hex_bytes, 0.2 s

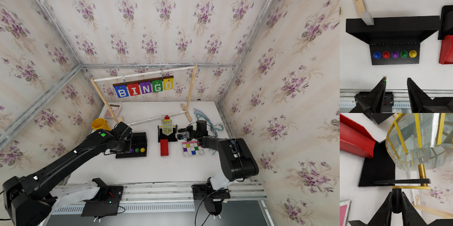R 83 706 420, -72 48 51, -5 -76 65, 18. L -260 647 263, -2 97 25, 100 1 4, 43. Camera 791, 1 77 64, 100 -1 0

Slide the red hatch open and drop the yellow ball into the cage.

7D482C82E800800800DD280B8007FA80380E800869
